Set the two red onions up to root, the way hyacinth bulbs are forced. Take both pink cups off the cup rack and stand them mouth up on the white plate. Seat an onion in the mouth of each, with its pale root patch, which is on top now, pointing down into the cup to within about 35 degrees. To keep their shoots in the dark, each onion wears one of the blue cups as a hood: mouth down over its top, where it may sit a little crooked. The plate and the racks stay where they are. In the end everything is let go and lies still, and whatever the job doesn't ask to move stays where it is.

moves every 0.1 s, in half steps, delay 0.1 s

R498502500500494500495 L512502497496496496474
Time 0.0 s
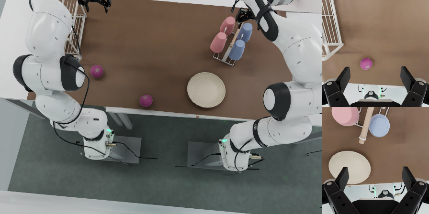C572 R605719420503599489599496488087e610658309 L421718441496599491600503496087e408660330

R498504502502490502495 L524504494493492492474
R494510504502474502500 L557508483482480481475
R491516509504462504500 L586510475474468472489
R487524513506444506500 L618512471463456463500
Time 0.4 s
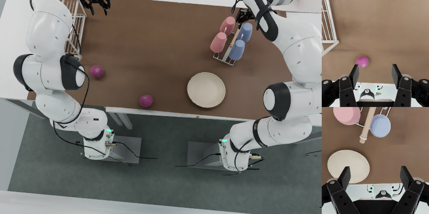C572 R604719420503599489600497494082e609658309 L425719440502599486600498501061e408661332

R483530515509434507500 L638512469457448457500
R483532513511426509500 L650514468452446454500
R481534512511422509500 L652514468450444452500
R481532510511420509500 L650514464450444452500
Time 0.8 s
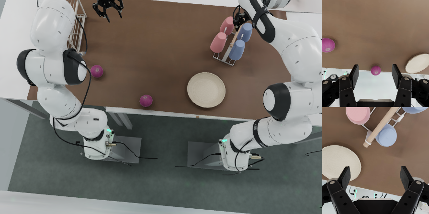C572 R602723424502600493596499527082e609658309 L446722434530591470593479529061e408662337

R478530506511420511500 L647514458448442452500
R478528504511420513500 L647516454450442452500
R476526504511422513500 L647516454450440452500
R476524502511422513500 L649518452452440454500
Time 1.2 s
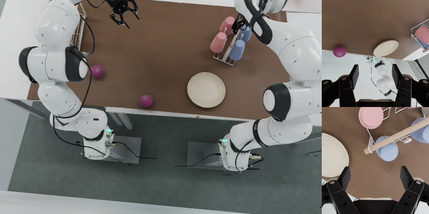C572 R600728426501600497580501560082e609658309 L466724430557572461577469556061e408663340

R476524502511422513500 L648516446450438454500
R478520500511430513500 L646514442450438456500
R480518498509438511500 L644514439450438456500
R484512495507454509500 L640516439451438458500
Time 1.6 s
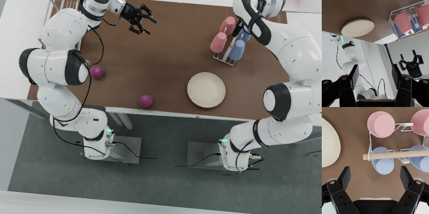C572 R597733429496600500547501588082e609658309 L494727425587539469544471585061e410662336

R486506495507468509500 L636518441449438458500
R490502495507482508500 L622516446453444462500
R492500495505490508500 L607516451457450467500
R493498492504494506500 L573510464470462476500
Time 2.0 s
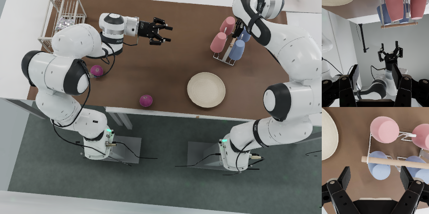C572 R596734429494600501533501595082e609658309 L517730419599510490511489599061e413661330

R493496492504496506500 L546504474481472483500
R493496492504496506500 L517496487491482491500
R495496490502496506500 L502492496498488496500
R497496490 L494490498502492498500
